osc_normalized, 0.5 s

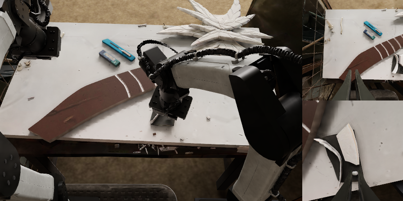R 271 -55 27, 15 -6 -99, -35 -93 0, 13. L 334 256 206, 46 0 -89, 0 -100 0, 9. Camera -117 4 692, 54 0 -84, 2 -100 2

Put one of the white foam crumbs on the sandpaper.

[-0.001, 0.004, -0.003, 0.000, 0.000, 0.000, 0.78, 0.000, 0.000, 0.000, 0.000, 0.000, 0.000, 0.82]
